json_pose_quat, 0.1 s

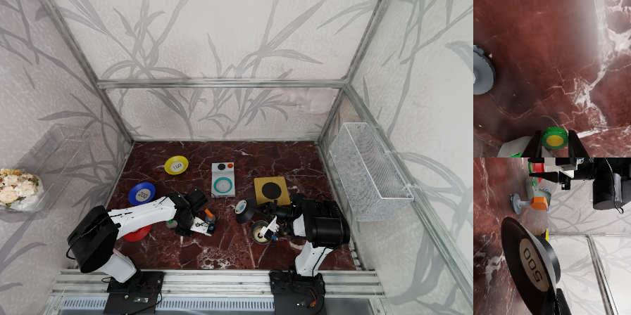R 260 -154 103, 24 97 -7, 4 7 100, 3. L 190 120 41, 0 1 -100, -97 25 1, 23. Camera -107 -85 905, 63 1 -78, 1 -100 -1
{"right": {"position": [0.260, -0.154, 0.103], "rotation": [0.075, 0.099, 0.726, 0.676], "gripper": 0.003}, "left": {"position": [0.190, 0.120, 0.041], "rotation": [0.002, -0.614, 0.789, 0.005], "gripper": 0.023}}

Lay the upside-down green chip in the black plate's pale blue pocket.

{"right": {"rotation": [0.075, 0.098, 0.726, 0.676], "gripper": 0.000}, "left": {"position": [0.188, 0.124, 0.055], "rotation": [0.005, -0.614, 0.789, 0.006], "gripper": 0.019}}
